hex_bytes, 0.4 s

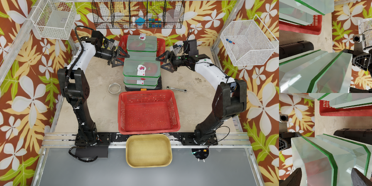R 114 659 571, -83 47 31, 49 87 0, 73. L -90 647 585, 89 46 5, 46 -89 -6, 73. Camera 887, -1 87 49, 100 1 0

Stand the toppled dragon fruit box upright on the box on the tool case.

8197E46F68137D77EA35A81381B6E480080080435E
